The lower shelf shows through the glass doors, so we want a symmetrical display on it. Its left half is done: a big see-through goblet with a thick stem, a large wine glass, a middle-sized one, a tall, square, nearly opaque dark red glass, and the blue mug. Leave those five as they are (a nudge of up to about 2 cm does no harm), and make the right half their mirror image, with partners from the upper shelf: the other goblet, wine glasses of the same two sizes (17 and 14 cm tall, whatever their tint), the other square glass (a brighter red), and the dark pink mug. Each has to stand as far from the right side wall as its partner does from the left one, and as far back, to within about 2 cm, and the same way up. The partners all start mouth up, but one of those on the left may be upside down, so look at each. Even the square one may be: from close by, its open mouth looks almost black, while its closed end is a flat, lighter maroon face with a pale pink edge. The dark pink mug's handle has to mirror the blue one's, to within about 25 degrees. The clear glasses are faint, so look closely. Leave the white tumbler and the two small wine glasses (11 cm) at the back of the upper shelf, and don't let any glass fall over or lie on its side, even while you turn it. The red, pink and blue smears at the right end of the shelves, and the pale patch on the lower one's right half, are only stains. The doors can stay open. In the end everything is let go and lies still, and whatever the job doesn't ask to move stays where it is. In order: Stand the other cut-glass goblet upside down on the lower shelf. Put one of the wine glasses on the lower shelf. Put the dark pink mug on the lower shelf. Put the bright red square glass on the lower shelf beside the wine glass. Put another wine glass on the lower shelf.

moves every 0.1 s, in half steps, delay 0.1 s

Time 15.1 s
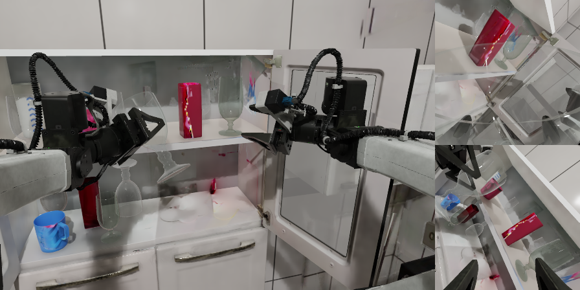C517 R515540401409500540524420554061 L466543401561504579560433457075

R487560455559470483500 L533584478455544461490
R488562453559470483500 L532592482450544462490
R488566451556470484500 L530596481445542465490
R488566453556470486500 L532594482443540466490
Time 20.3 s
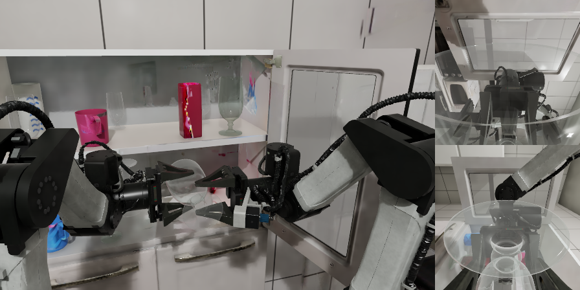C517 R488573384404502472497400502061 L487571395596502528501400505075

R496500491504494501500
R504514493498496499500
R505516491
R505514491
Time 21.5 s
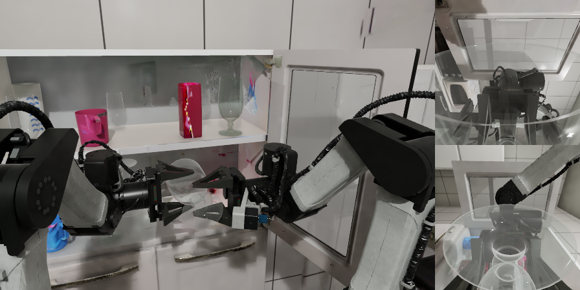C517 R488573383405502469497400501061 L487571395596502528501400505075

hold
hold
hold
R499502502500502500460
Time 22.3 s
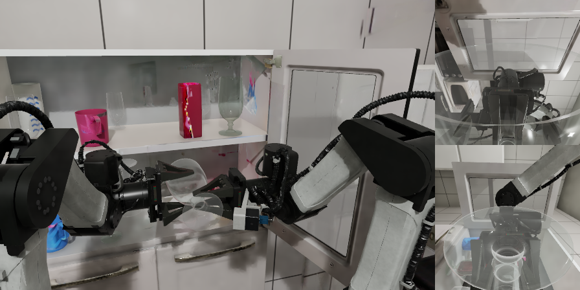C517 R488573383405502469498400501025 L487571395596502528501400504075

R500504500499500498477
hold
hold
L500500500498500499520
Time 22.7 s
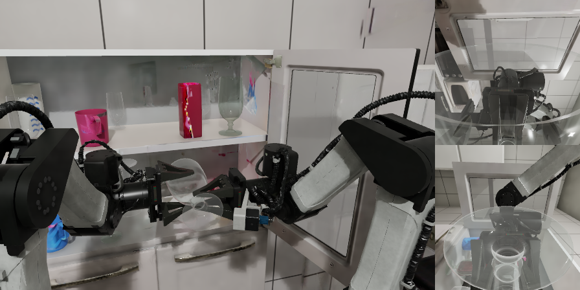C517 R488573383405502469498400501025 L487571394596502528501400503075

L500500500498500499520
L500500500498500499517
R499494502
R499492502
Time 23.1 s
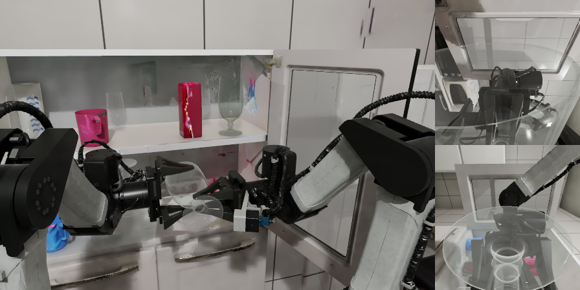C517 R488575382405503468496400503025 L487570394596502528501400505093

R499490502
R499490502
R499492502
R499492502
R499492502
R499492502
R499492502
R499492502
R499492502
R499492502
R499494502
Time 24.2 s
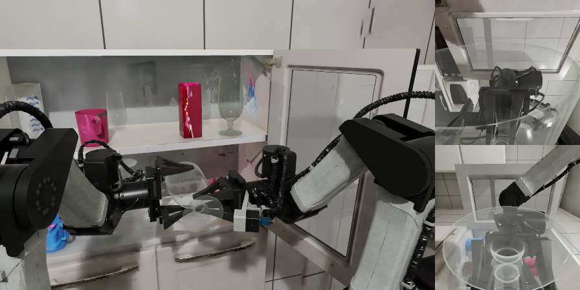C517 R488575382405503468496400503024 L487570394596502528501400504093

R500494500
R500494500
R500494500
R500494500
R500494500
R500496500
R500496500
R500496500
R500496500
R500496500
R500496500
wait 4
L476500496499486498500
L453498489501472498500
R497500512494512500490 L425504471496458499500
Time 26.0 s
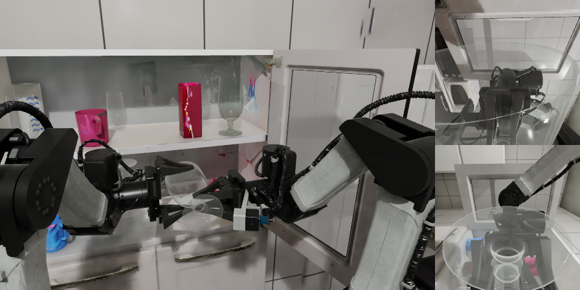C517 R488574383405503468496400503024 L485571394595502531501400503093

R492506523482524497490 L410510459492448498500
R492516531470534496490 L411518461495444503500
R493530533460540493490 L415530471494444507500
R493538533452544493490 L425532486497444512500
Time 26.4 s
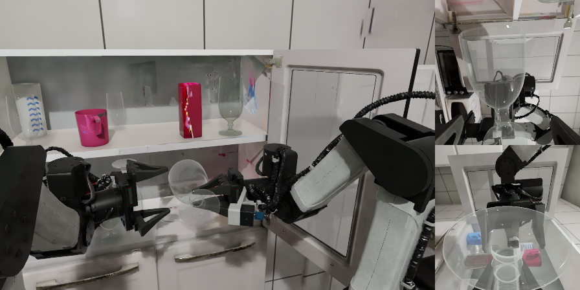C517 R487574387402502480495401512024 L471568387584502555502400499093

R493540535447548496490 L433530496500444516500
R493536540446550500490 L443528503503446521460
R495534542446552502490 L446528508504446524460
R496536546447552506490 L451524514505448528472
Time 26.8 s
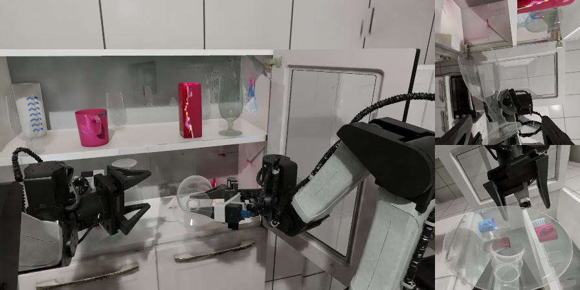C517 R486580390400503497496407535024 L464567386570503572511401494065

R498540547446552508490 L456522517504450530491
R500540548449552513490 L459508520506450533500
R502540548448554515490 L461494521507450535500
R502534546451554520490 L461486523508450539500
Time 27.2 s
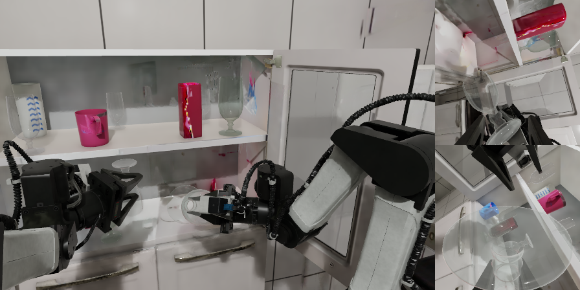C517 R484585396403505522510421560024 L459566389548507587530405491047

R504526547454554525490 L456480523509448542500
R505516551459554530490 L457482522507448543500
R505510551462554535490 L457488520503448542500
R502496554466554543490 L458486518501450544500
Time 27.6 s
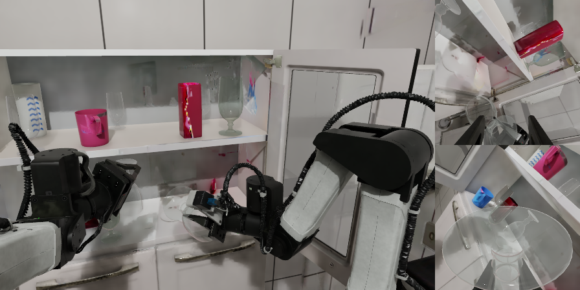C517 R481591402410507544530438572024 L456562392528510596550414494047

R499480558470554548490 L456484517499450543500
R496472561475554553490 L458488518494450544500
R495462565479554556490 L459494520492450545500
R493462564482554559490 L459498520488452546500
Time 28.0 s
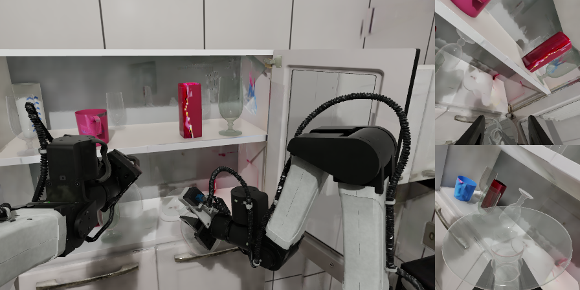C517 R478595408422506563555456572024 L453558395507512599567426504047

R495468563483552562490 L458500518486452546500
R490472568487552563490 L458494516484452545500
R487476573489550563490 L463488513484454545500
R480482598495546563490 L463488515482454545500
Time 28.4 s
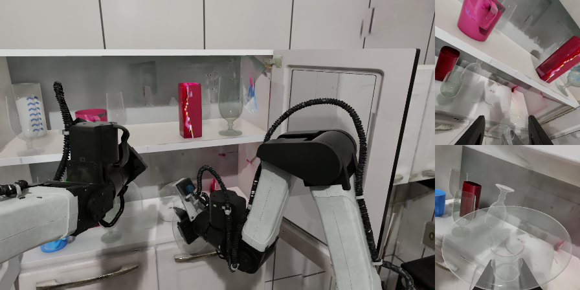C517 R473595417437500577575474561024 L451555399488516598578440519047

R475490617500542560490 L463490513478454544500
R467524638497528543490 L463492515475454545500
R464556648493514525490 L463490515473456545500
R474566659485506510490 L460492516470458544500
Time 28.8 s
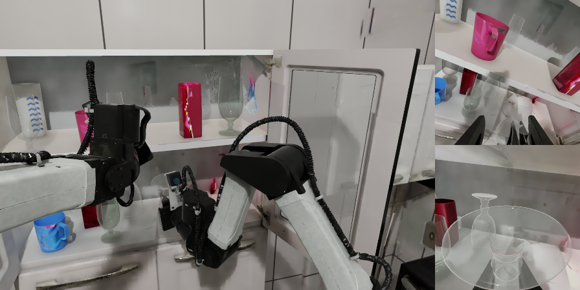C517 R462597439453489588588494546025 L447550403465518592583461540047

R474574659477502500490 L460492518468460543500
R468566649471496494490 L454492525464460540500
R462568641467492491490 L450494532462460540500
R465564623469492492490 L440496544464464534500
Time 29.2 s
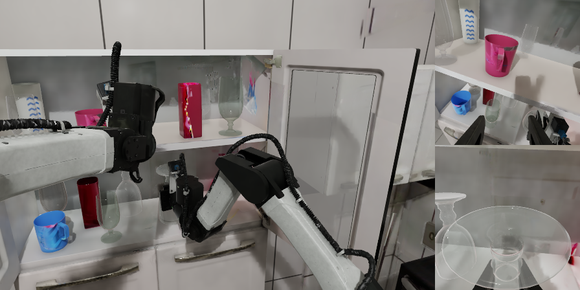C517 R459600467458494590591499542025 L443545409446520582580482557047

R470562610471492492490 L432500552466466528500
R480552584479494494490 L435506549474474520500
R485542564486496498490 L447512544480484513500
R491540533495496503490 L476520527490494506500
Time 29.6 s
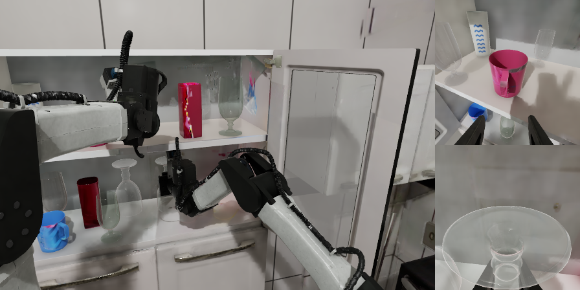C517 R455600483457502590590501543025 L434541418435522573574496567047

R494536515504498507490 L499520518498500499500
R490528497505496505490 L510518511
R484520490505496503490 L508518510
R487520488 L504518509
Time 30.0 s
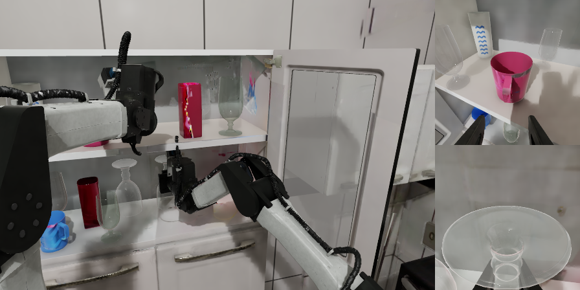C517 R455601485457501590590502543025 L433542419434522572573497568047

R491520494 L504518509
R491520494 L504518509
R491520494 L503518511
R493520494 L504518509
R491520494 L504518507
R493520494 L503516505
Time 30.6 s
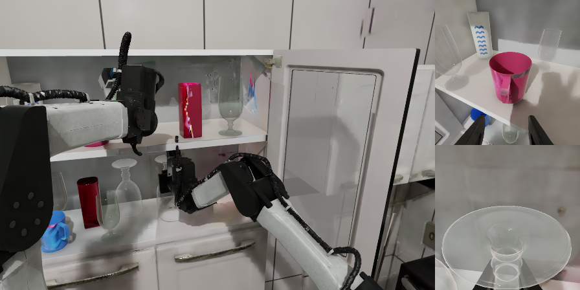C517 R455601485457500590590502543025 L433542420434522572574497568047

R493518494 L501512502
R493518494 L502506501
R495518495
R495518495
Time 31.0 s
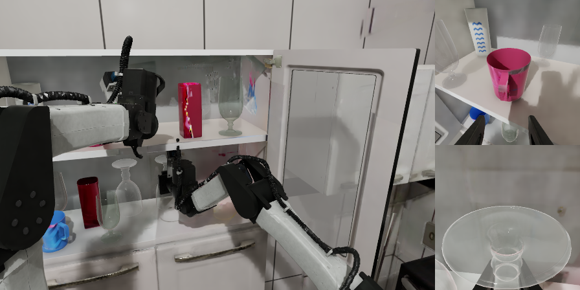C517 R454601485456497590590503544025 L433544420434522572574497568047

R497518497
R499518498
R499518498
R501518498
R499518498
R501518498
R499516498
R499516498
R501516498
R501516498
R501516498
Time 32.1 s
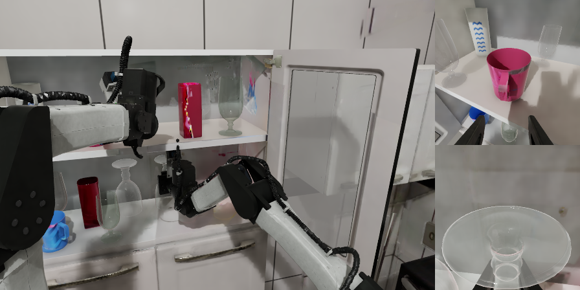C517 R454601485456496590590503544025 L433544420434522572573497568046

R500516500
R500516500
R500516500
R500510500
R500506500
R500504500
R500502500
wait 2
R498502499497500497540
R500502500497500497540
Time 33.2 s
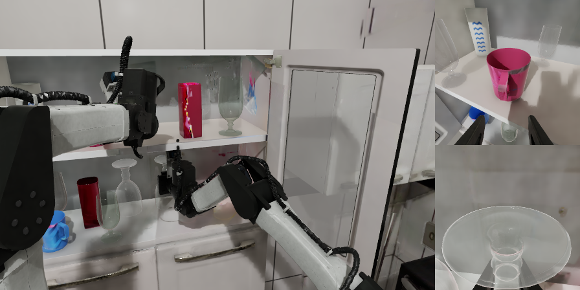C517 R454601484456497590589503545032 L433544420435522572574497568046

R500500500496500499540
R505488503499502502518
R509480506503504503513
R509476506503504503505
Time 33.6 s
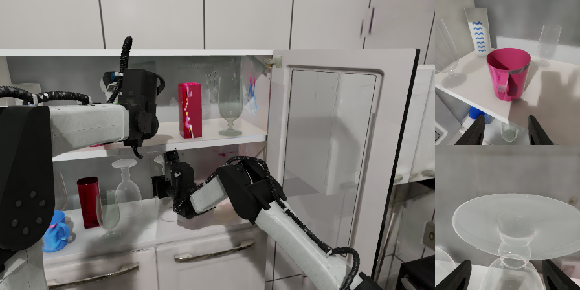C517 R453604483454501589589502546079 L433544420435522572574497568046

R511476507503504503500
R509476506503504503500
R507478506503502503500
R517462482508502508500
R530446458511504511500
R542438422515504514500
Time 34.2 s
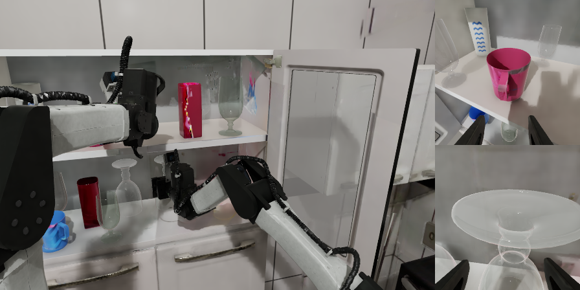C517 R455608481454504589589501546080 L433544420435522572574497568046

R547412403521508520500
R552412390527508524500
R558426385528506526500
R571444389523508521515
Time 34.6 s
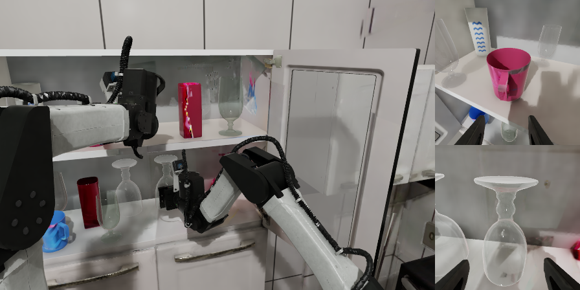C517 R463606463456502590590502544080 L433544420435522572574497568046

R584456396518510517515
R587434407517510515508
R586412413515510512500
R584402427511510507500
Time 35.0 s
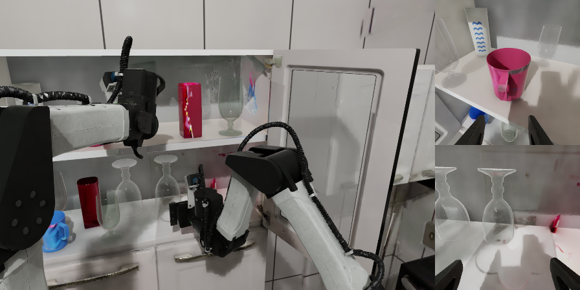C517 R478607447459503591591501541093 L433544420435522572574497568046

R584410436502510501500
R584410448499510498500
R589422456493512494500
R582426464490510491500
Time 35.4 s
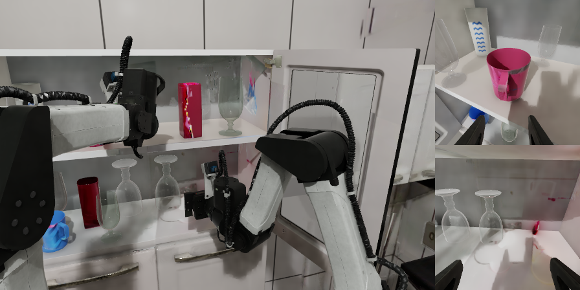C517 R490590436461500592592502539093 L433544420435522572574497568046

R583430470487508488500
R569414481488504491500
R557400487489500493500
R549400495489498493500
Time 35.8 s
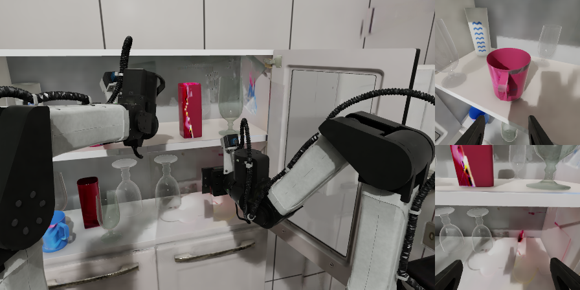C517 R503571432466500594594502534093 L433544420435522572574497568046

R545394504489496493500
R540386519491498495500
R538382529492498498500
R521406551492498498500
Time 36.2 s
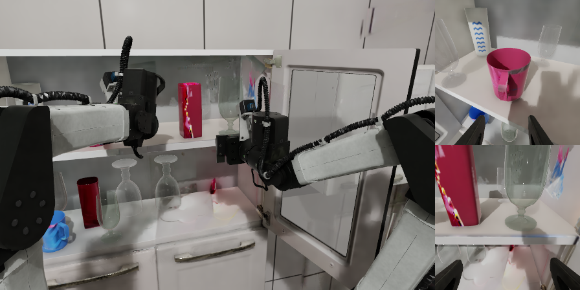C517 R511550435467500595594502533093 L433544420435522572574497568046

R509430567490498497500
R496460567492498498500
R489484563492498498500
R490492537498498499500
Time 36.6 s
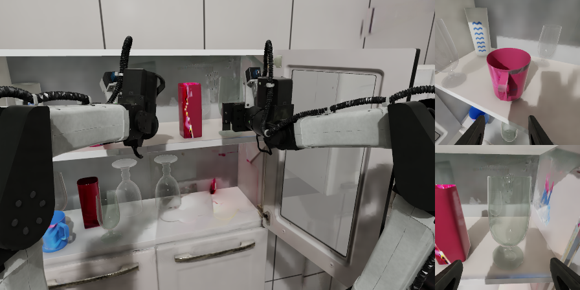C517 R513539445469500595595502531093 L433544420435522572574497568046

R495478517505498503500
R498472508507498504500
R498470506507498504500
R498470508507498504500
R498470508507498504500
R500470508507498504500
R500470506507500504500
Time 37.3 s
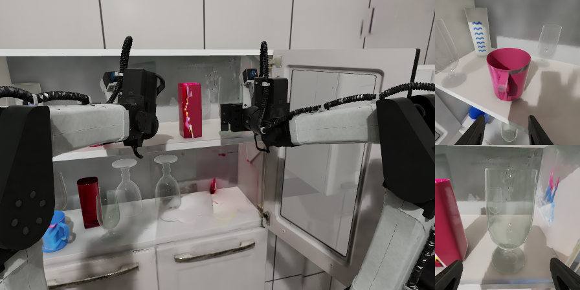C517 R512539446468501595595502532093 L433544420435522572574497568046

R500478506505500503500
R497490505
R497498505
hold
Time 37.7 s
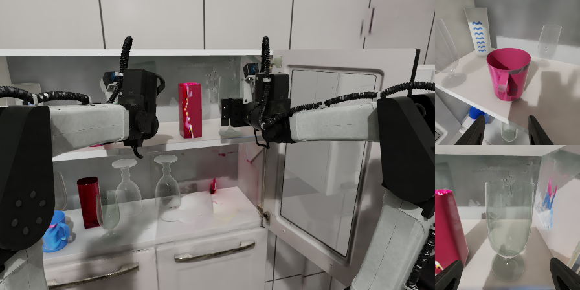C517 R512536447468499595595502532093 L433544420435522572574497568046

R500496500
R501492498
R502492499
R502494499
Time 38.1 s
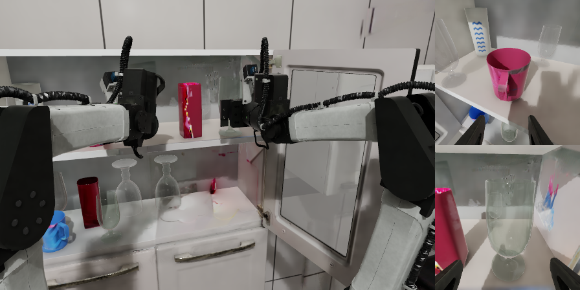C517 R512537447468499595595502532093 L433544420435522572574497568046

R501496498
R501496498
hold
hold
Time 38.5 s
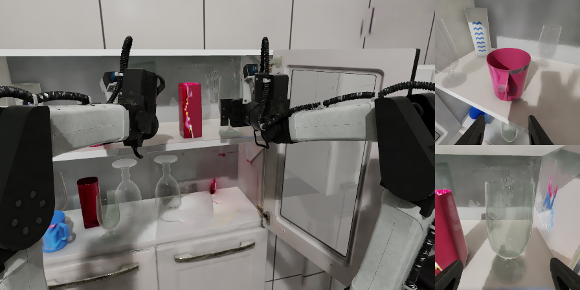C517 R512536447468499595595503532093 L433544420435522572574497568046

hold
R496492524
R493488548500498500500
R492492545
R489512549494498498500
R484522543492498498500
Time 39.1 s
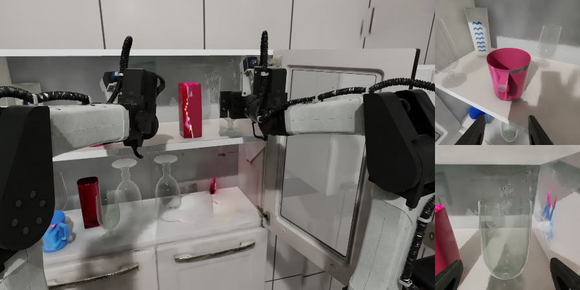C517 R512532453468496595595503532093 L433544420435522572574497568046

R481520547495498497500
R487524542493498496500
R489524534493498496500
R490520528495500497500
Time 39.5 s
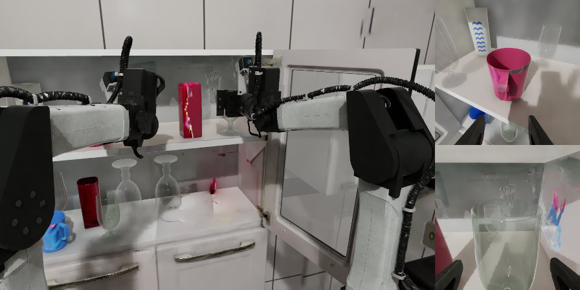C517 R509532460468496595595504532093 L433544420435522572574497568046

R491522525493500496500
R491524525493500496500
R493526525493500496500
R494528523493500496500
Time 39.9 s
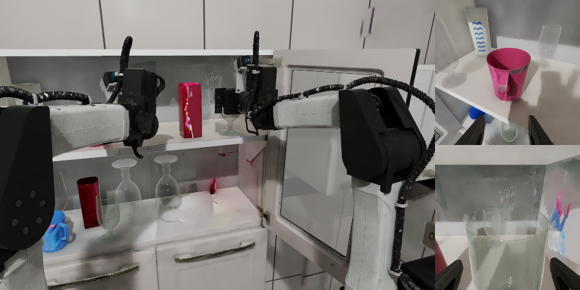C517 R508531463468495594595504532093 L433544420435522572574497568046

R496528515493500496500
R497524510495500497500
R498520506495500497500
R497520505495500497500
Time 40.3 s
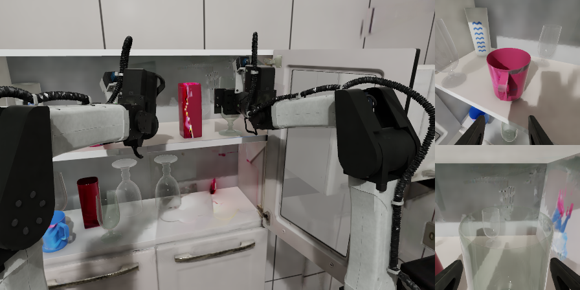C517 R508532464468495595595504532093 L433544420435522572574497568046

R497520505495500497500
R498520506495500497500
R498520506495500497500
R498520506495500497500
R497520505495500497500
R498520506495500497500
R499516504
R499512502
R500508500
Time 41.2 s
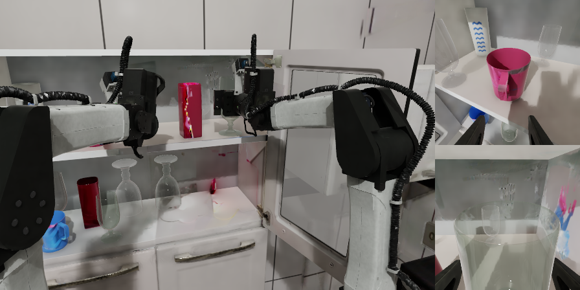C517 R508533465468496595595503532093 L433544420435522572574497568046

R500506500
R500504500
hold
hold
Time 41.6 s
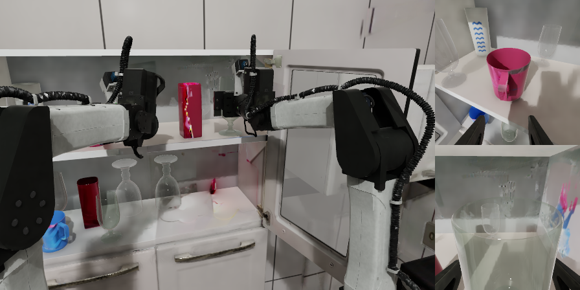C517 R508534465468498595595503532093 L433544420435522572574497568046

hold
hold
hold
R500498500500500500460
R500500500500500500460
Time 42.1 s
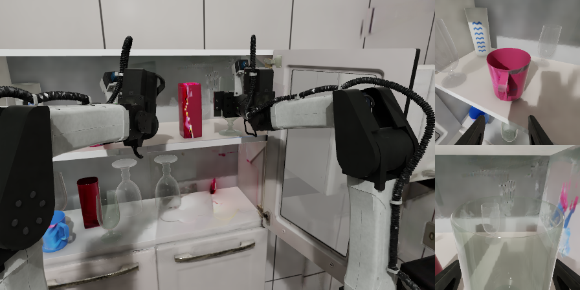C517 R508534465468498595595503532075 L433544420435522572574497568046

R500500500500500500460
R500498500500500500460
R500500500500500500460
R500500500500500500460
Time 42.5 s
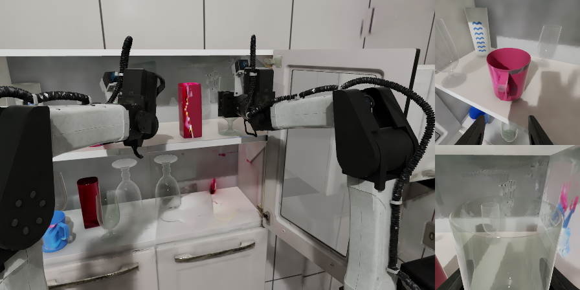C517 R508534465468498595595503532070 L433544420435522572574497568046

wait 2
R502472499506500502490
R503446495509500505490
R503454497507500504490
R503462495507500504490
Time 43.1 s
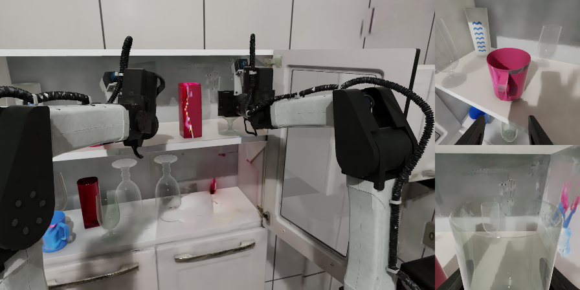C517 R507534465468501595595503532070 L433544420435522572574497568046

R503468495509500505490
R501474496507500504490
R501478496506500502490
R501480496506500502490
R501480496506500502490
R501480496508500502490
R501480496508500502490
R501478496508500502490
R501480496506500502490
R501480496506500502490
R501480496506500502490
R501480498506502502490
R501480498505502503490
R502482499505502503490
R501482498505500503490
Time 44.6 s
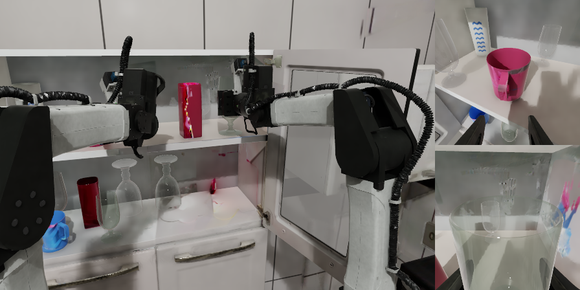C517 R507534465468501595595503532070 L433544420435522572574497568046

R501482498505500503490
R501482498505500503490
R501482498505500503490
R501484498
R501486498
R501488498
R501488498
R501488498
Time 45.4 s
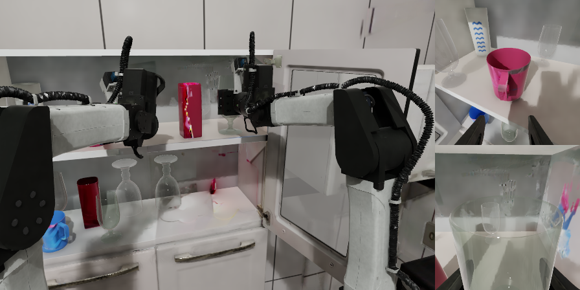C517 R507533465468500595595503532070 L433544420435522572574497568046

R501492498
R501494498
R501496498
hold
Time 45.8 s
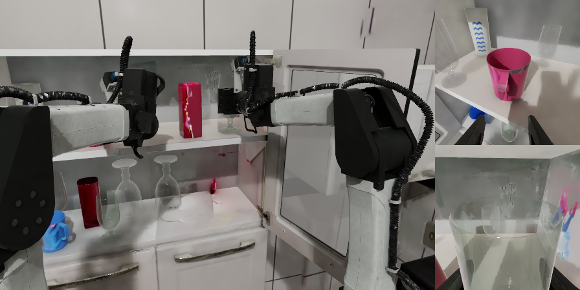C517 R507532465468499595595503532070 L433544420435522572574497568046

hold
R510512478494506498490
R520522456490512497490
R530522419487516494490
R535522385486516492490
R538520365489516495490
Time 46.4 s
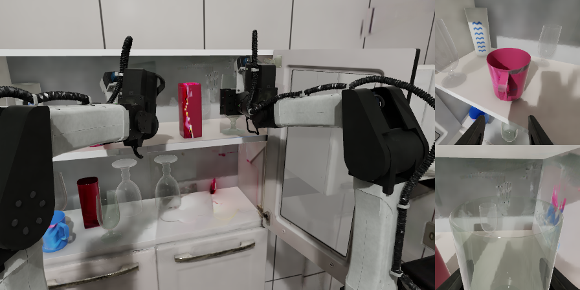C517 R510531456472499596596503528070 L433544420435522572574497568046

R545528363493518496490
R544558381499520502490
R537582402505520505490
R526620434503520505490
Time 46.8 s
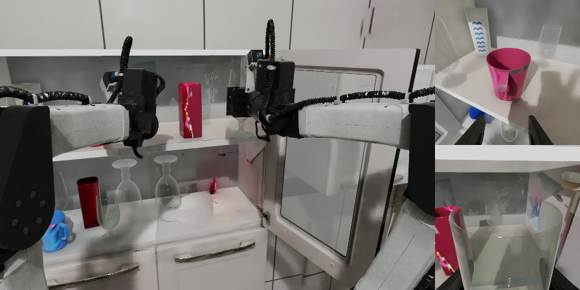C517 R515531434477493597597504524070 L433544420435522572574497568046

R519634453503518505490
R514646473503516503490
R509648482503516503490
R506640493507514504490
